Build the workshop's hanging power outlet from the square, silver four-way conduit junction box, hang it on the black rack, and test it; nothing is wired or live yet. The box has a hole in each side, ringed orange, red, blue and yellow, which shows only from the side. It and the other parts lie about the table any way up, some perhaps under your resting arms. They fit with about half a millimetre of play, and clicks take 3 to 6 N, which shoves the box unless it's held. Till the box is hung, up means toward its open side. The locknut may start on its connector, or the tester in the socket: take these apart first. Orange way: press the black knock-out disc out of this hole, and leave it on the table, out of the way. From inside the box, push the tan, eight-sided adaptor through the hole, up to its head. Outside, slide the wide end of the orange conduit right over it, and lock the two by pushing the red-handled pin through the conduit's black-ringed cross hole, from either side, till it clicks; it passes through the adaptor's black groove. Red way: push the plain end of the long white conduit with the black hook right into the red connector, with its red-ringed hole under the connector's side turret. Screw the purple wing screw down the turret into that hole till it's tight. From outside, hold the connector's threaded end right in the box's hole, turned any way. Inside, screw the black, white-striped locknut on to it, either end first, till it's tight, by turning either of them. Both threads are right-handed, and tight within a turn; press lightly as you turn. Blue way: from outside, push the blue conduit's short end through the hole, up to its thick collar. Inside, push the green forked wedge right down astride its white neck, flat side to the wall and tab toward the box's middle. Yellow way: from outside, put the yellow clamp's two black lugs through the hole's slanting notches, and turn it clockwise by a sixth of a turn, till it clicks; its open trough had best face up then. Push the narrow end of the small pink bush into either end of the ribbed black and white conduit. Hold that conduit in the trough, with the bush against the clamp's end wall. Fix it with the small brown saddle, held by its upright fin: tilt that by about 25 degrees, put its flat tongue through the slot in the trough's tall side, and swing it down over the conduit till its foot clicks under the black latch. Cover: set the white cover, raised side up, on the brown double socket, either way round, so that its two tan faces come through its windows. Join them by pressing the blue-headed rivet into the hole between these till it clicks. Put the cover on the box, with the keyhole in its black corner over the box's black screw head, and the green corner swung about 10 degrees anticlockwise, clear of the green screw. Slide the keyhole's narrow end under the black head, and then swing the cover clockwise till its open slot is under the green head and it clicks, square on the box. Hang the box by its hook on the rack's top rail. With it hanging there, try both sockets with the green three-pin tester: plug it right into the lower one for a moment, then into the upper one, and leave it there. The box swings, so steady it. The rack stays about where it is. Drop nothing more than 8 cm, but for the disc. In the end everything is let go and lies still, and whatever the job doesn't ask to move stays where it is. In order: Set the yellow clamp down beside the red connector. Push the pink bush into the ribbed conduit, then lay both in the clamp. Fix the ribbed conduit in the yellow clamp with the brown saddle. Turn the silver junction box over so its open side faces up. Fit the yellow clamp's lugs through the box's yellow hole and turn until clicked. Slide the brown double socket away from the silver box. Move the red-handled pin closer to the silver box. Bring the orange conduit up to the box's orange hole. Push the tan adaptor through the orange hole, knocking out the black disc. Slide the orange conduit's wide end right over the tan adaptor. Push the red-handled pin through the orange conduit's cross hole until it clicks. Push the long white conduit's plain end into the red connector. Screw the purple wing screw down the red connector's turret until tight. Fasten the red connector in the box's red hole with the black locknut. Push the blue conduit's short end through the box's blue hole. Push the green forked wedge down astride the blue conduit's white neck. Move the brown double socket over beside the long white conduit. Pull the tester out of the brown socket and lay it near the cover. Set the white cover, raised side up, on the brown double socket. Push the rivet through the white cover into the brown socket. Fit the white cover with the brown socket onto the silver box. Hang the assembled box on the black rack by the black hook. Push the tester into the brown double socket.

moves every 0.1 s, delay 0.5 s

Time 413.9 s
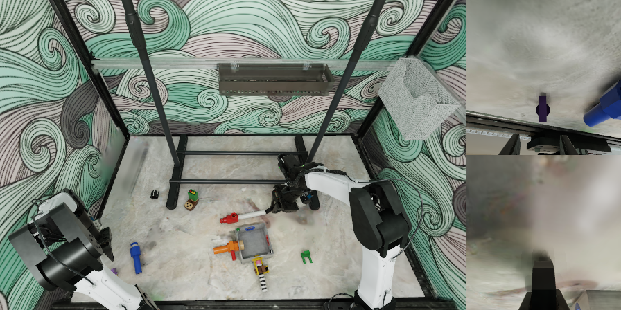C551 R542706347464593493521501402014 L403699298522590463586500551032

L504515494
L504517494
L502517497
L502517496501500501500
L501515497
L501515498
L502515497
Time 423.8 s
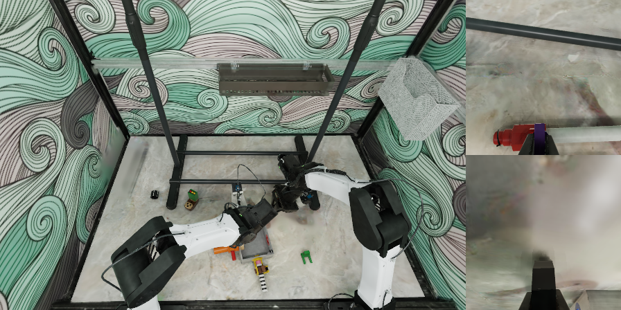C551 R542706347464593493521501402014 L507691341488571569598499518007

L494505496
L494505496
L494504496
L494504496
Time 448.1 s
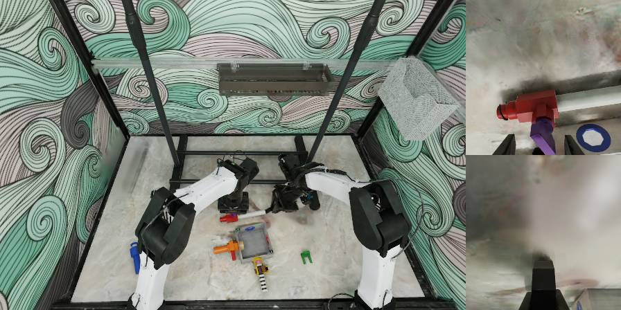C551 R542706347462592493520500402014 L504697340500600500600500510039

R502500500 L501496503501497500493
R502500500 L501496503501499500493
R502500500 L500496503501500500493
R502500500 L500497502
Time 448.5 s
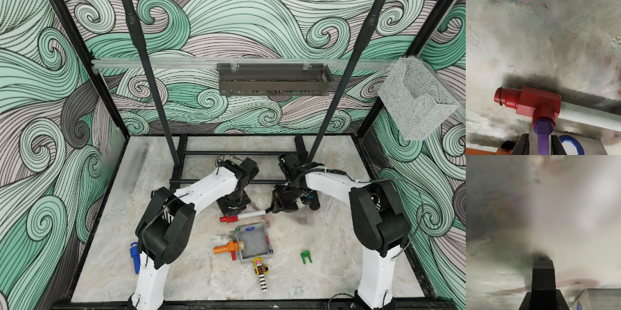C551 R542706347462592493520500402014 L504697339501600500589499546012

R502500500 L500497502
R502500500 L500497502
R502500500 L500497502
R502500500 L500497502
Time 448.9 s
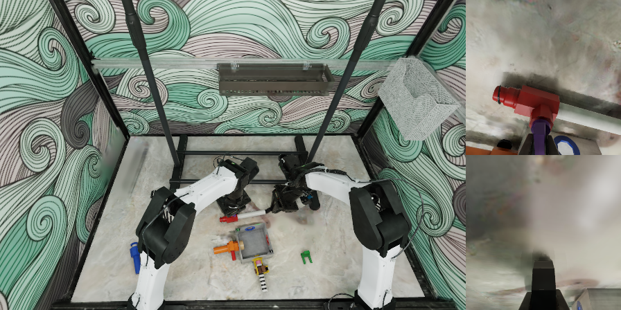C551 R542706347462592493520500402014 L504697340501600500587499550008

R502500500 L500498501
R503500500
R503500500501499498490
R503500500
R503500500
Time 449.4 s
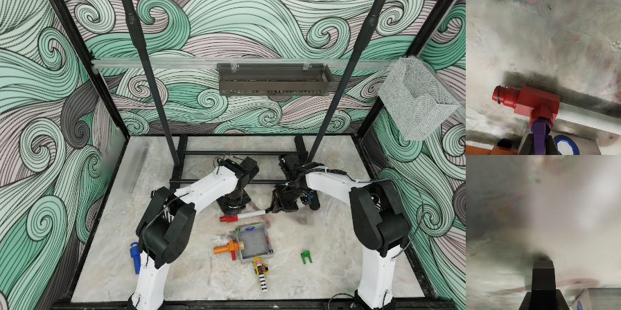C551 R542706347461592493519500402014 L504697340501600500587499550007

R503500500
R503500500
R503500500 L501499501501517500494
R503500500 L500500501501533500494
R503500500 L500502501501546500494
R503500500 L501504501501553500494
R503500500501499497490 L501505500501557500494
R503500499 L502507500501559500494
R503500499501498498490 L500500500500500500494
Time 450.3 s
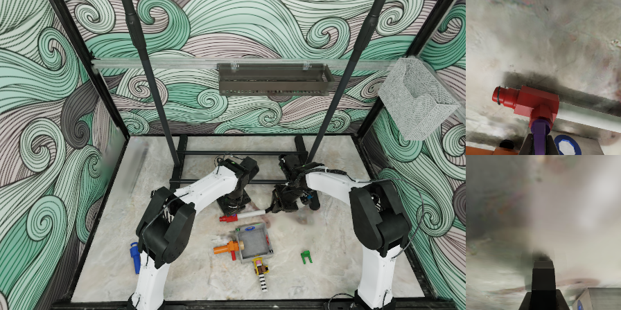C551 R542706347461592493519501402014 L504697340501600500590500544007

R504500499502496498490 L500500500500500500494
R504500499502495498490 L501500497
R504500497501498498490
R504500497500498498490
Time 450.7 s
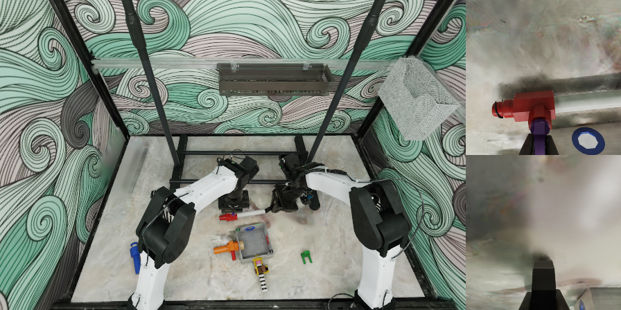C551 R541706348461592494517500402014 L504697341501600501600499502007

R504500498 L501500499500503501494
R504500498 L500500499500503501494
R504500497 L500500499500503501524
R503500497 L501500499500503501524
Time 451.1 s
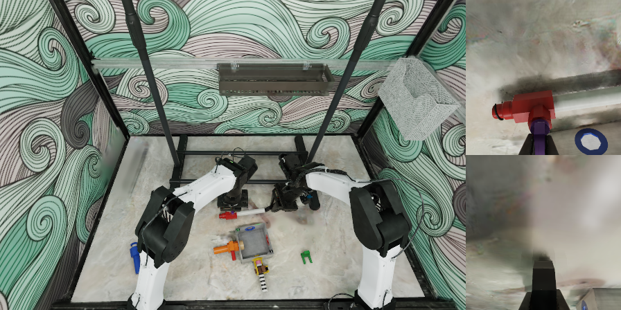C551 R541706348461592495518502402014 L504697342502600502600498500007

R503500498 L501500499500502500517
R503500498499503498490 L501502497
R503500498498505498490 L501503496
R503500499498505498490 L501503496
R503500499498506499490 L501503496
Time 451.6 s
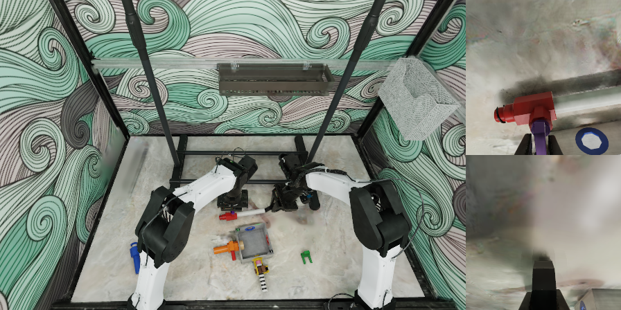C551 R541706348461592494520502402014 L504697342502600502600499499012

R503500499497506499490 L500503497
R503500499497506499490 L500503497
R503500499497506499490 L500503497
R503500499497506499490 L499493498
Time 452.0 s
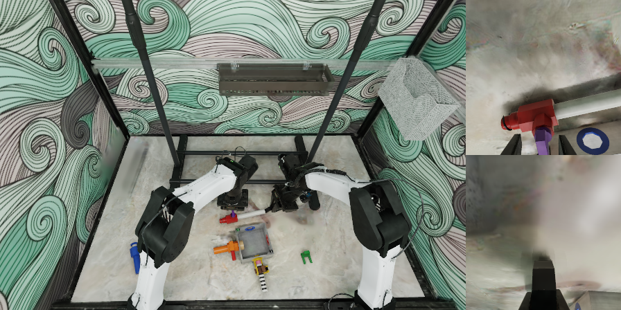C551 R541706348462592494525504403014 L504696343501600503600499496030

R503500499497506499490 L500484499
R503500499497506499490 L495472501
R503500499497506499490 L491462504502499500500
R503500499497506499490 L477464508504499499500
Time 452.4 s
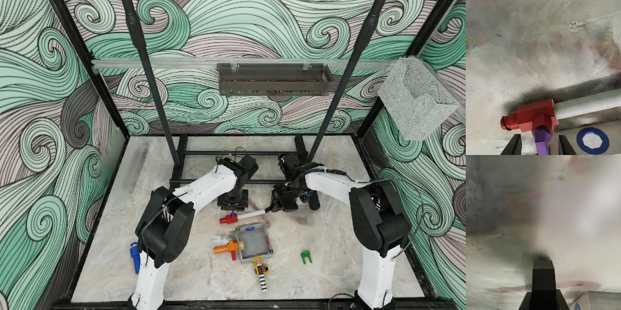C551 R541706348462592494525504403014 L504696342501600503600499496030

R503500499497507499490 L465468509505499499500
R503500499497507499490 L466476510505499500500
R503500499497507499490 L461484510504500501510
R503500499497507499490 L460490510505501502510
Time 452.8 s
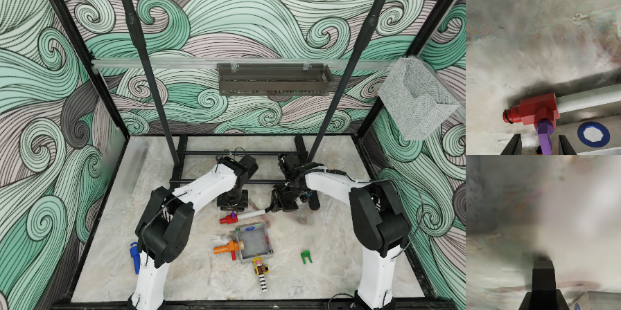C551 R541706348462592494526505403014 L503695341500600500600500497030

R503500499497507499490 L455491511505502502506
R503500499497507499490 L466489513506502501500
R503500499497507499490 L467488517508502500500
R503500499497507499490 L465491516509502500500
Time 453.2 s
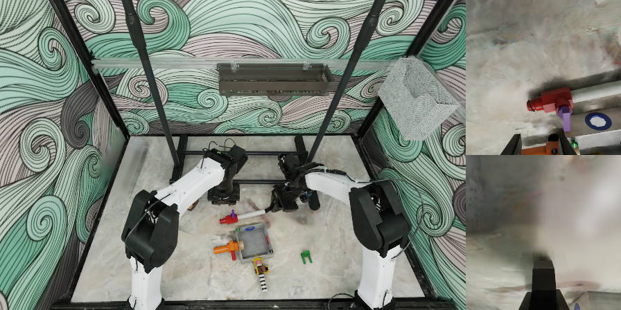C551 R541706348462592494526505403014 L495686344502600504600498501032

R503500499497507499490 L458493516509502501500
R503500499497507499490 L467492515508502501500
R503500499497507499490 L467492518509502501508
R503500499497507499490 L465495518509503501508
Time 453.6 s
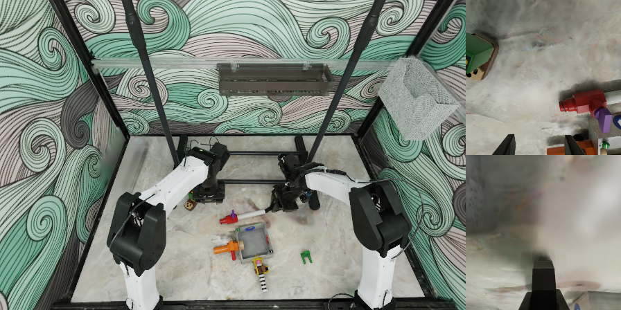C551 R541706348462592494526505403014 L483686345500600504600499502040

R503500499497507499490 L459497517509503501500
R503500499497507499490 L466495516508502501500
R503500499497507499490 L468495517509502501505
R503500499497507499490 L466497518509503501505
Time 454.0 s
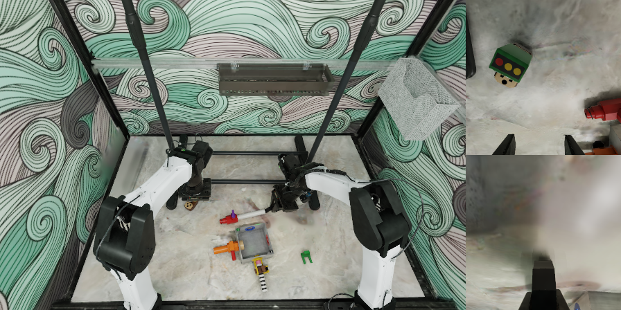C551 R541706348462592494526505403014 L472685347500600508600499504042

R503500499497507499490 L459500519509502501500
R503500499497507499490 L467498517508502501500
R503500499497507499490 L469499517509503501500
R503500499497507499490 L468501517509503501500
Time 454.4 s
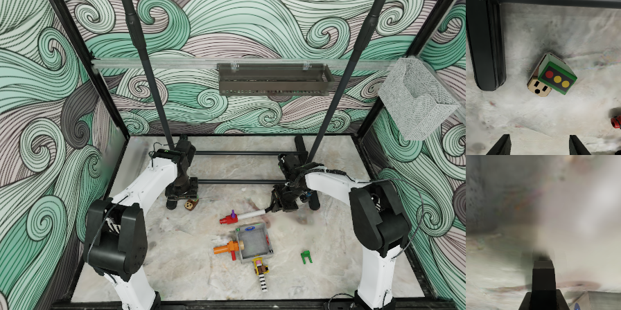C551 R541706348462592494526505403014 L461687349500599510600500505048

R503500499497507499490 L461504518509503501500
R503500499497507499490 L467500517508502501500
R503500499497507499490 L470502518508503501500
R503500499497507499490 L474506517508503501500
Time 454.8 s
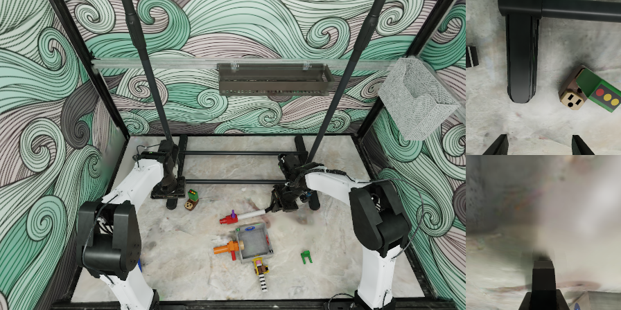C551 R541706348462592494526505403014 L450689352499599513600500507052

R503500499497507499490 L473509516507503501500
R503500499497507499490 L472511514506502501500
R503500499497507499490 L478509514505502501500
R503500499497507499490 L483509513504503500500
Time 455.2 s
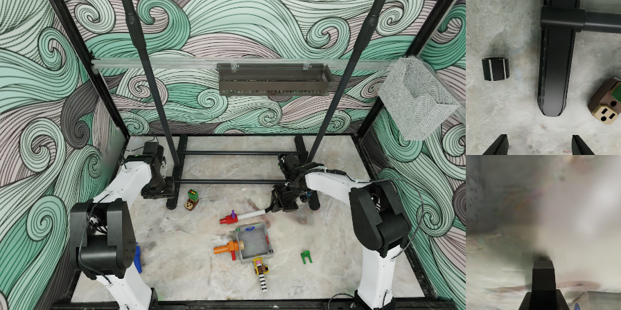C551 R541706348462592494526505403014 L439691354498598517600501508052

R503500499497507499490 L487509512504503500500
R503500499497507499490 L487508511504502500500
R503500499497507499490 L488508510503502500500
R503500499497507499490 L488507509503502500500
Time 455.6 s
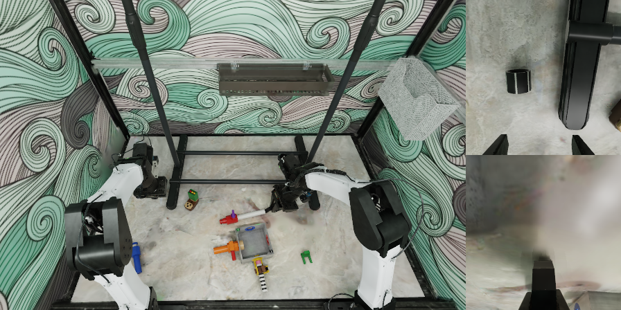C551 R541706348462592494526505403014 L433693356497598521600501508052

R503500499497507499490 L488507509503502500500
R503500499497507499490 L488507509503501501500
R503500499497507499490 L491506508503501501500
R503500499497507499490 L493505507
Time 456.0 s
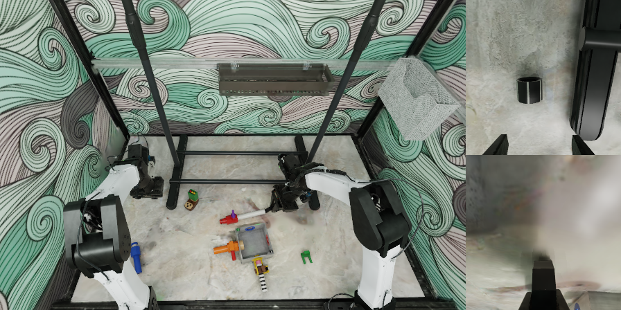C551 R541706348462592494526505403014 L429695358497597523600501507052

R503500499497507499490 L494504506
R503500499497507499490 L494503506
R503500499497507499490 L494503505
R503500499497507499490 L495503505
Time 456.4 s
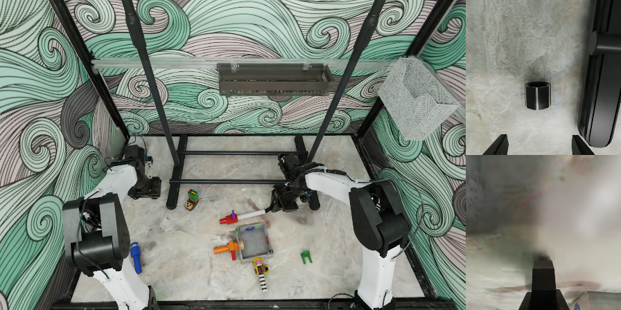C551 R541706348462592494526505403014 L426696359497597524600501507052

R503500499497507499490 L496503504
R503500499497507499490 L498502503
R503500499497507499490 L499501502
R503500499497507499490
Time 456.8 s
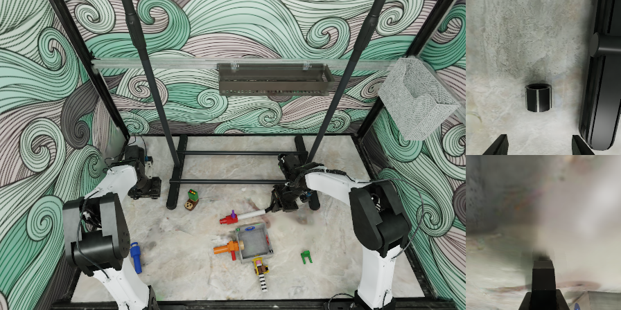C551 R541706348462592494526505403014 L426697359497597525600501507052

R503500499497507499490
R503500499497507499490
R503500499497507499490
R503500499497507499490 L501509502499499499500
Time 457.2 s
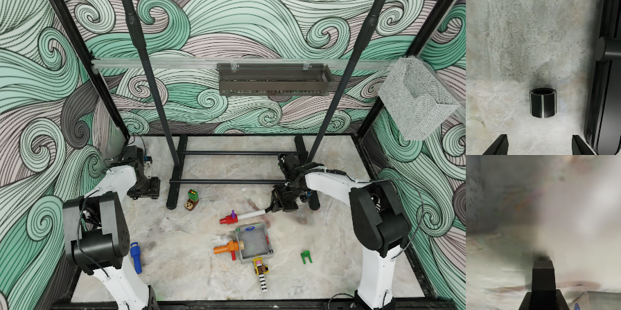C551 R541706348462592494526505403014 L425697360497596526600502506052

R503500499497507499490 L501516504499499498500
R503500499497507499490 L501516503
R503500499497507499490 L501515503499498498500
R503500499497507499490 L501511504
R503500499497507499490 L501511506
R503500499497507499490 L501510505
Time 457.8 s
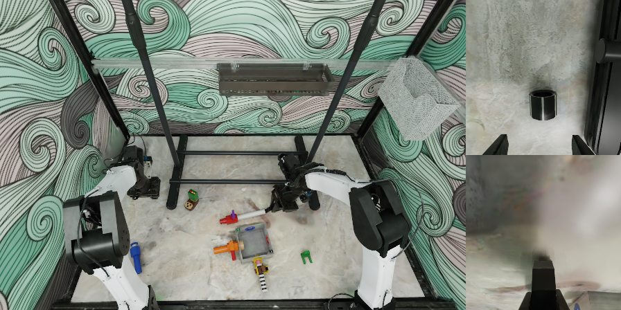C551 R541706348462592494526505403014 L425699361497596526600501506052

R503500499497507499490 L501509504
R503500499497507499490 L501508503
R503500499497507499490 L502508503
R503500499497507499490 L502509503
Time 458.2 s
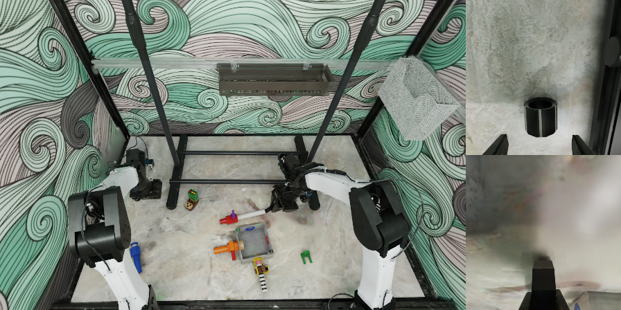C551 R541706348462592494526505403014 L425704361499597524600500506052

R503500499497507499490 L502506502
R503500499497507499490 L502503502
R503500499497507499490 L502500501
R503500499497507499490 L502500501
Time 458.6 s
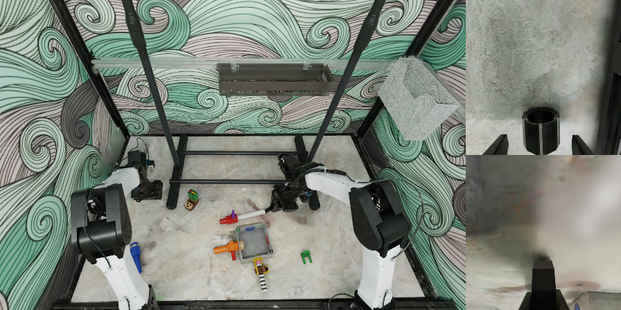C551 R541706348462592494526505403014 L425707362499597525600500506052

R503500499497507499490 L502500501
R503500499497507499490 L502500500
R503500499497507499490 L502500500500498499460
R503500499497507499490 L501500500500499500460
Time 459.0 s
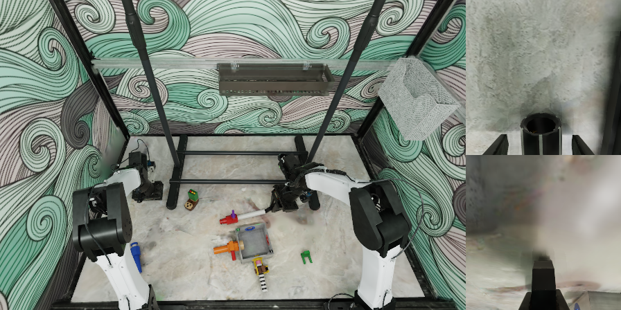C551 R541706348462592494526505403014 L425709363499597525600500506052

R503500499497507499490 L501500500500499500468
R503500499497507499490 L500500500500500500472
R503500499497507499490 L500500500500500500472
R503500499497507499490 L500500500500500500472
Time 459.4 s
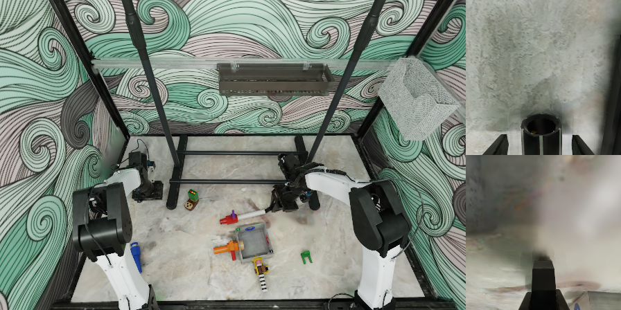C551 R541706348462592494526505403014 L425709363499597525600500507042

R503500499497507499490
R503500499497507499490
R503500499497507499490
R503500499497507499490
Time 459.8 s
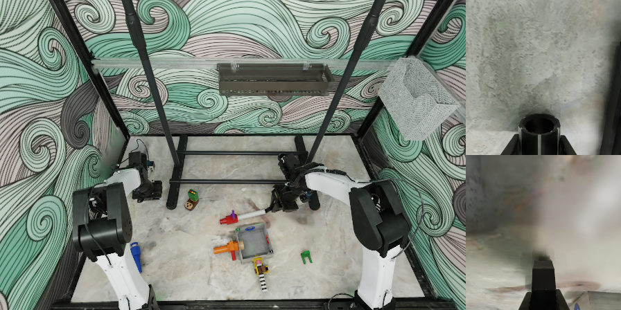C551 R541706348462592494526504403014 L425709363499597525600499508029

R503500499497507499490
R503500499497507499490
R503500499497507499490
R503500499497507499490
R503500499497507499490
R503500499497507499490
R503488499497507499490 L500491499
R504475499497507499490 L500481499
R511465499499507501490 L500474499
R516456503502506504490 L500466501
R523452505506506508490 L507464500502503501490
R525450507509505513490 L513464498503506501490
R520454504509504514490 L517468496503508501490
R519459501511503516490 L524473492503511501490
R518463498513502518490 L529476488502513500490
R520464497515501519490 L533478483501515500490
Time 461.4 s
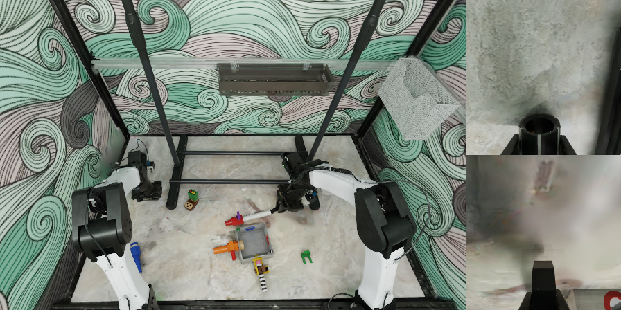C551 R548702346468594492525501403014 L425707361499598522600499508029

R521466499518501519490 L537478481501516500490
R520470501522500518490 L538479480501517500490
R518475499523499518490 L538480480501518500490
R516481498524499516490 L538481480501518500490
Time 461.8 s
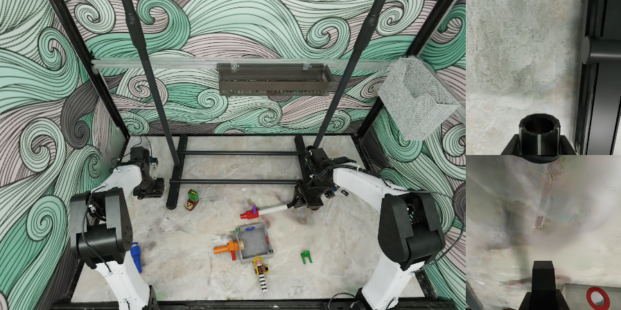C551 R562695346466594500522508403014 L430701361500597524600499502029

R515486499526499515490 L538483479501518500490
R512489500527499514490 L537484479501517500490
R510493501528499512490 L538484478501518500490
R508496503530499511490 L538484478501518500490
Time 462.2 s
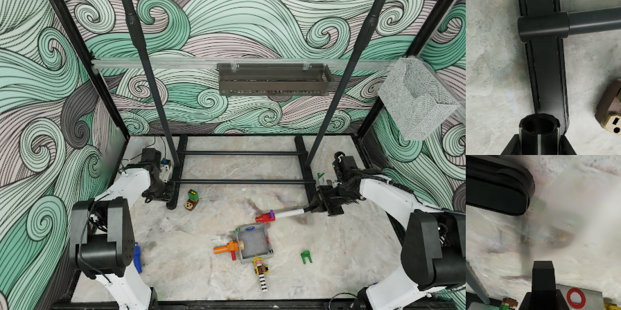C551 R574693342460591508520518404014 L440697356503597523599499489029

R506496505529498510490 L536485479501517500490
R503497509528499508490 L536487479501517500490
R502496514527499507490 L537488478501518500490
R500493517526499507490 L535489479501517500490
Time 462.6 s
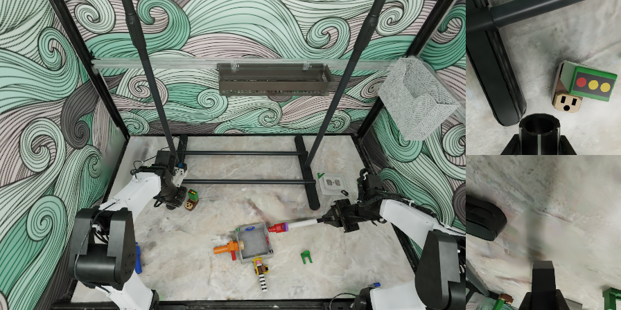C551 R586697333456587522519533407014 L454694350508597522595499470029

R493492516521499506490 L536489478501517499490
R487493513516500506490 L536489478501517499490
R485494510511501505490 L534489479501517499490
R487494508507501505490 L536490479501517499490
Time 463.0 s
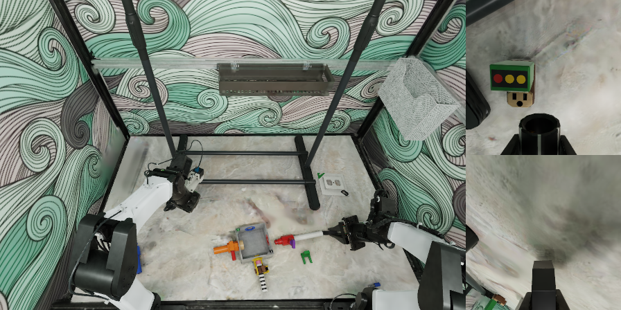C551 R591705325454582534519546413014 L467692345512597521589499454029

R491494506504502505490 L536491479502517499490
R494494505502503504490 L535491481502516499490
R495494505502503504490 L536492481502517499490
R495494505501503504490 L537493482502517499490
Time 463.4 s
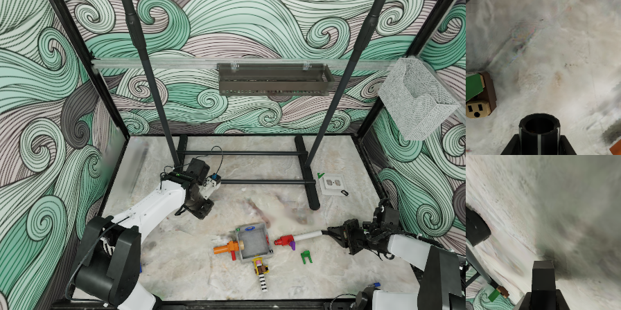C551 R590706327451574546520561423014 L479692339515597518579499439029

R496494504501503504490 L536494485502517499490
R496494504501503504490 L539495486501517499490
R496494504501503504490 L541496487502517498490
R496494504501503504490 L539495488502516498490
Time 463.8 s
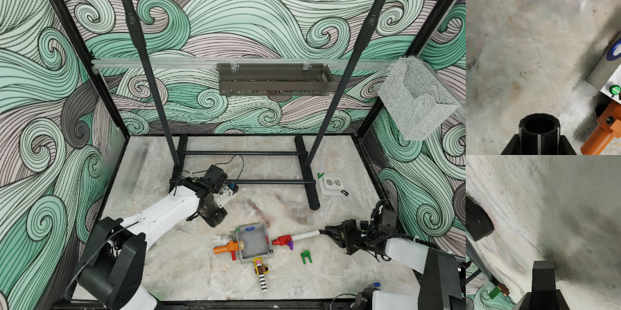C551 R589706327450572548520563425014 L491692333518597515568499427029

R496494504501503504490 L540496487502517498490
R497494504501502504490 L542497488502518497490
R497494504502501504490 L538497490502516497490
R498494504502500503490 L536498490502515497490
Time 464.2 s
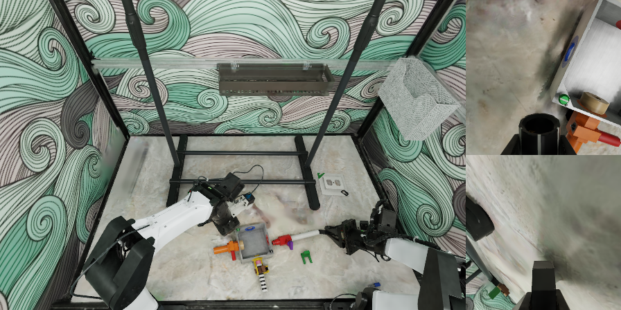C551 R589706327450572548520563425014 L502693326520597512555499416029

R498495503502500503490 L532498492502513497490
R498495503502500502490 L530497494502512497490
R498495503502499502490 L527497495502510497490
R498495503502499502490 L523496496502509497490
